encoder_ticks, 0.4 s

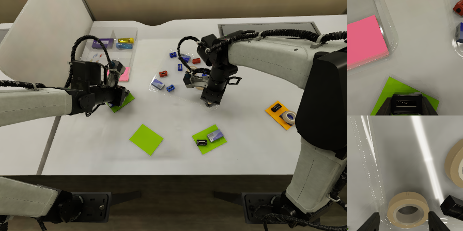R joints 25 123 94 -61 0 -42, 366 -138 27, -1 -1 -100, 92 -39 0, 56. L joints -11 100 46 4 7 10, 403 209 31, 60 -25 -76, -40 -92 -1, 34. Camera 59 -7 541, 42 2 -91, 0 -100 -3
2334,3451,3114,1354,2052,1571,56,1922,3187,2576,2093,2131,2159,34

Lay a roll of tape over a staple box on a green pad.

2330,3453,3093,1385,2051,1568,55,1921,3200,2569,2102,2131,2158,23
